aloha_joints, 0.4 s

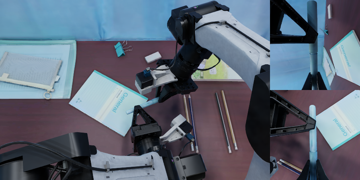R joints 21 111 87 -77 -30 -99, 270 -33 120, -33 42 -84, 87 47 -11, 12. L joints -75 102 47 -39 -82 1, 230 26 122, 95 27 -14, -16 6 -98, 10. Camera 8 6 706, 43 5 -90, 3 -100 -4
[-1.303, 1.786, 0.813, -0.674, -1.428, 0.020, 0.11, 0.368, 1.941, 1.523, -1.343, -0.532, -1.723, 0.13]

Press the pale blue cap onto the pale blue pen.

[-1.293, 1.835, 0.880, -0.583, -1.421, 0.142, 0.00, 0.385, 1.937, 1.524, -1.358, -0.572, -1.698, 0.00]
